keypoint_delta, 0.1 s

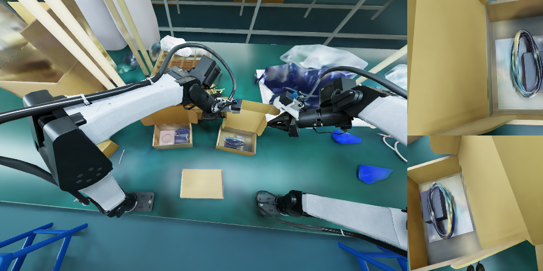R 261 405 223, -66 71 25, 46 12 88, 0. L 76 412 267, 63 78 2, -23 22 -95, 0. Camera 554, -1 92 40, 100 1 0

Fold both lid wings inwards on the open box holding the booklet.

R495500495500501496504502504 L493498497501498497500499498
